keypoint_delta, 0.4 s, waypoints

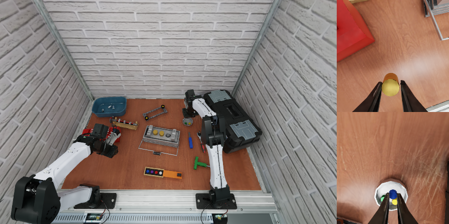R 148 839 647, -4 96 27, 98 -1 18, 15. L -312 797 363, 13 95 28, 91 0 -42, 30. Camera 886, 0 77 64, 100 -1 0

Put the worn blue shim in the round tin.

R499517500506503490497504489 L500500500489500505510500496
